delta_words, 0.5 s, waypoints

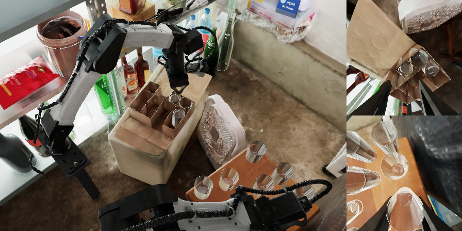R 260 775 181, 47 86 18, 33 1 -94, 50. L 20 826 694, 7 100 2, 21 1 -98, 57. Camera 960, 0 83 56, 100 0 0

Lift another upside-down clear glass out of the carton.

R down 15 near 3 tipaway 1 tipright 2 close 44 L left 15 down 41 near 7 tipnear 2 ccw 2 tipleft 4 close 1
